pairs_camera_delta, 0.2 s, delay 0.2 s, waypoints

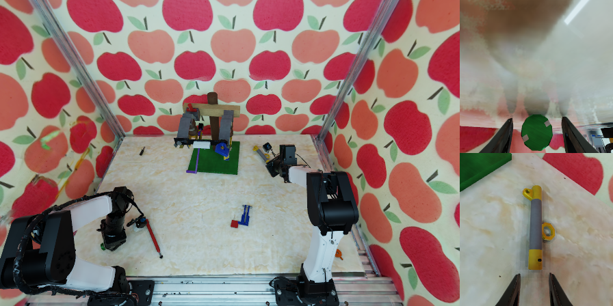R 204 50 936, -15 -8 98, 84 -53 8, 31. L -454 341 736, -41 76 51, 54 65 -54, 54. Camera 798, 0 -65 -76

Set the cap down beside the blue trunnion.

R: position x=+0 y=-1 z=+0 rotation rx=-0.1 ry=+0.1 rz=+0.2 grip=-1 | L: position x=-3 y=+3 z=+0 rotation rx=-0.6 ry=-0.1 rz=+0.8 grip=-1
